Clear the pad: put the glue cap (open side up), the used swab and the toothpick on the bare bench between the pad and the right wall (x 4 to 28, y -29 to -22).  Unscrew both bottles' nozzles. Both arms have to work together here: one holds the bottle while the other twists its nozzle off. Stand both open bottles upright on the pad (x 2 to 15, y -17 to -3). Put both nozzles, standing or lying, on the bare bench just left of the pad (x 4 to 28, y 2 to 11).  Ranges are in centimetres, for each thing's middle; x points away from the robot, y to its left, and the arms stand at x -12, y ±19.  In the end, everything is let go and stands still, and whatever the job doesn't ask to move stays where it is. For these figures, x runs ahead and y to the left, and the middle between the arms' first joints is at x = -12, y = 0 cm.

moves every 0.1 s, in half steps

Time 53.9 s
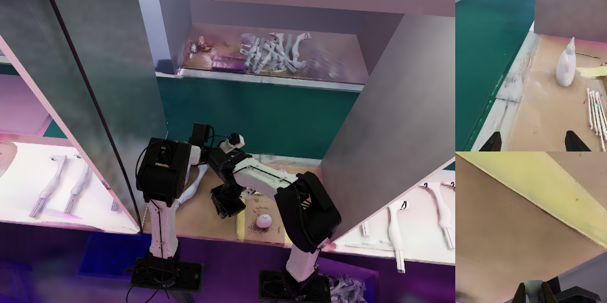C555 R498719334479595479558495419014 L518711384591539511513498401056

R493522509506500500490
R495520508
R496522506
R496524504
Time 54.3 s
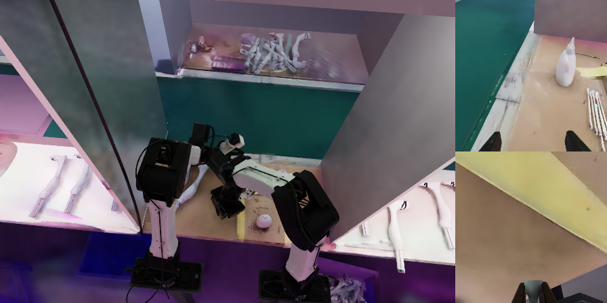C555 R498722334478596480558496419014 L518711384591539511513498401056

R496524504
R496522506
R494516506
R494510506
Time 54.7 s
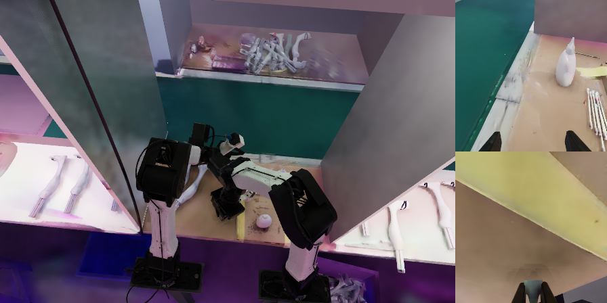C555 R497724335478596480558496419014 L518711384591539511513498401056

R496506506
R498506504
R498506502
R498504502
